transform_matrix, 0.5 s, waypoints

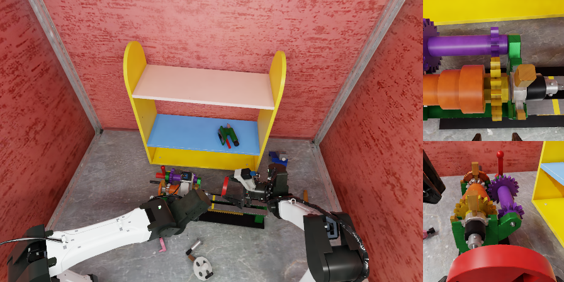R 348 -95 167, 18 97 -19, 98 -18 2, 75. L 283 42 181, 70 -5 -71, -8 -100 0, 23. Camera -60 -33 882, 66 0 -75, 4 -100 3
right matrix: 0.015 0.984 0.177 0.348 0.189 -0.176 0.966 -0.095 0.982 0.018 -0.188 0.167; gripper: 0.075
left matrix: 0.706 -0.077 0.704 0.283 -0.056 -0.997 -0.053 0.042 0.706 -0.002 -0.708 0.181; gripper: 0.023

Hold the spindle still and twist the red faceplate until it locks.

right matrix: 0.370 0.928 0.041 0.332 0.156 -0.106 0.982 -0.080 0.916 -0.357 -0.183 0.149; gripper: 0.034
left matrix: 0.706 -0.077 0.704 0.283 -0.056 -0.997 -0.053 0.042 0.706 -0.003 -0.708 0.181; gripper: 0.022
